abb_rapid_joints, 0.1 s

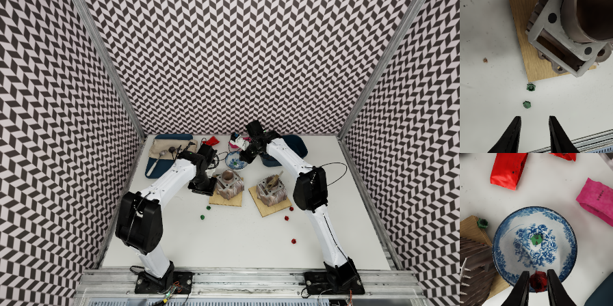R joints 27 144 138 -56 -13 -25, 511 7 96, 29 41 -87, 82 -57 0, 18. L joints -23 98 80 -65 4 -8, 305 161 121, 6 -12 -99, -27 -96 10, 35. Camera -115 61 899, 63 1 -78, 0 -100 -1
T_ROB_R: MoveAbsJ [27.1,144.2,138.0,-55.6,-13.2,-24.6], vmax, fine, tool0;
T_ROB_R: g_MoveTo 17.6;
T_ROB_L: MoveAbsJ [-22.8,98.2,80.1,-65.3,4.2,-8.3], vmax, fine, tool0;
T_ROB_L: g_MoveTo 35.1;

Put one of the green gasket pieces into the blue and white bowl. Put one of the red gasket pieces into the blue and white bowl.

T_ROB_R: MoveAbsJ [27.6,150.9,140.9,-51.7,-16.1,-27.9], vmax, fine, tool0;
T_ROB_R: g_MoveTo 1.4;
T_ROB_L: MoveAbsJ [-24.5,92.9,66.3,-62.2,-0.2,-10.4], vmax, fine, tool0;
T_ROB_L: g_MoveTo 36.0;
